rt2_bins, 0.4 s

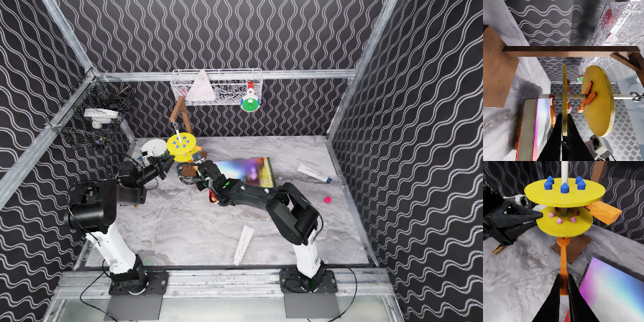R 386 110 163, 71 54 -45, 61 -80 0, 12. L 450 233 177, 71 -70 0, 1 1 100, 5. Camera -126 -70 867, 63 0 -78, -1 -100 -1

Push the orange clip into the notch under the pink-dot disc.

0 135 132 128 128 128 128 255 128 128 128 128 128 128 255
